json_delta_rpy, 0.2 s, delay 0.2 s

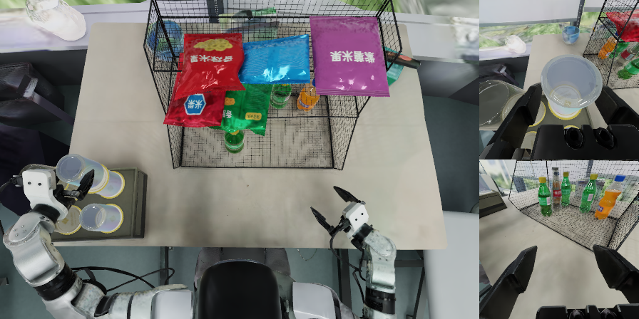R 214 -229 116, 74 58 -34, 62 -79 -1, 81. L 281 374 244, 85 -11 -51, -12 -99 1, 68. Camera 136 -3 843, 26 0 -96, -3 -100 -1

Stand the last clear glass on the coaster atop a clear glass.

{"right": {"grip": 1.00}, "left": {"position": {"x": -1.4, "y": -0.6, "z": -8.8}, "rotation": {"roll": -0.1, "pitch": 0.1, "yaw": -0.1}, "grip": 0.69}}
